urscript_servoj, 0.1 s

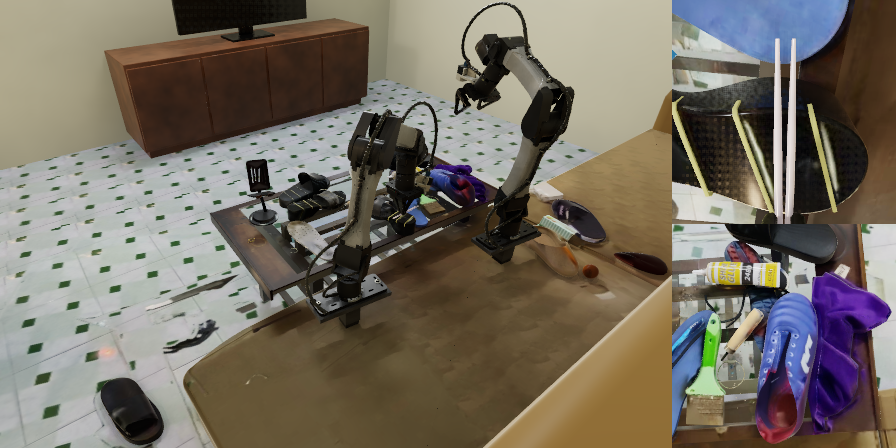R joints -12 78 99 -82 -7 -11, 287 -322 318, 49 2 -87, 1 -100 -1, 93. L joints -58 108 81 -61 0 22, 191 -19 77, 2 -3 -100, -98 -18 -1, 7. Camera -754 717 826, 73 -39 -56, -47 -88 -1
servoj([-0.2171, 1.3639, 1.7305, -1.4338, -0.1241, -0.1938]) # right
rq_move(0) # right
servoj([-1.0064, 1.8885, 1.4084, -1.0629, -0.0027, 0.3921]) # left
rq_move(235) # left

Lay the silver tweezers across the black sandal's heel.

servoj([-1.0073, 1.9237, 1.3855, -1.0434, -0.0015, 0.3950]) # left
rq_move(255) # left
